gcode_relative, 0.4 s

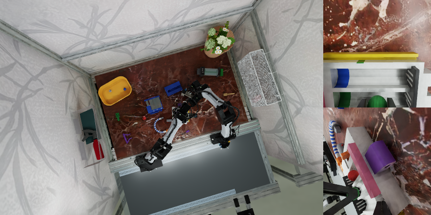R 304 -94 39, -36 69 -63, 29 -56 -78, 0. L 241 -43 48, -7 -25 -97, -97 24 0, 20. Camera 285 116 1378, 5 -1 -100, -27 -96 0

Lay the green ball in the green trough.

T2 G91 G1 X-1.0 Y0.3 Z-3.1 A0.0 B0.0 C0.0 S15.6
